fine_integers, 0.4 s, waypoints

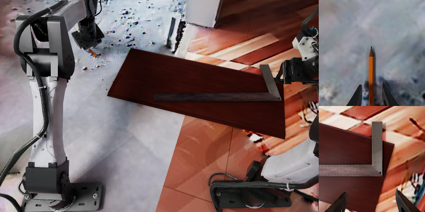R 298 -402 131, 42 1 -91, 0 -100 -1, 70. L 562 265 20, 30 22 -93, 60 -80 0, 28. Camera -106 2 617, 54 -2 -84, -2 -100 1
29847,-40199,13054,-30623,93,-6657,7033,56231,26486,2039,-28228,-9407,-5490,2821

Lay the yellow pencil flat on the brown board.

29841,-40191,13051,-30617,94,-6625,7081,55949,26429,973,-28292,-9241,-5091,2784
